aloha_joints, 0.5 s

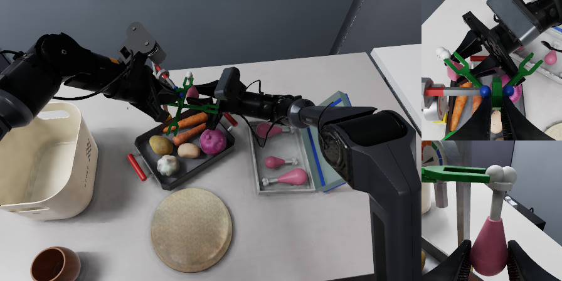R joints 14 137 -85 -67 -60 35, 522 -55 120, 47 87 -16, 88 -46 8, 31. L joints -32 117 -105 -36 55 53, 434 -1 227, 29 -65 -70, -90 -43 3, 8. Camera 60 -30 639, 53 -7 -85, -14 -99 0
[-0.560, 2.035, -1.841, -0.631, 0.960, 0.925, 0.08, 0.250, 2.399, -1.481, -1.168, -1.055, 0.605, 0.31]

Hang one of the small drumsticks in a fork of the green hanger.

[-0.560, 2.035, -1.841, -0.631, 0.960, 0.925, 0.00, 0.249, 2.383, -1.500, -1.160, -1.062, 0.596, 0.21]
